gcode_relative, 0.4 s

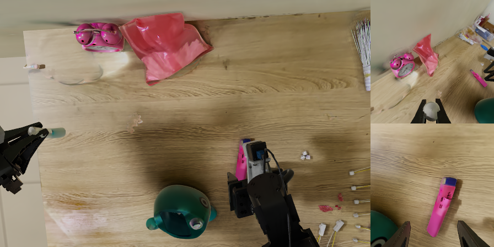R 302 1 60, 22 32 -92, 42 -88 -21, 63. L 323 372 230, 70 -54 -47, -48 -84 26, 13. Camera 480 134 809, -14 2 -99, 24 -97 -5

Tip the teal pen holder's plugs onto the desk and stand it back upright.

T1 G91 G1 X-24.1 Y-4.1 Z8.4 A9.0 B-9.1 C9.7 S71.5
T2 G91 G1 X0.0 Y0.0 Z0.0 A0.0 B0.0 C0.0 S0.0
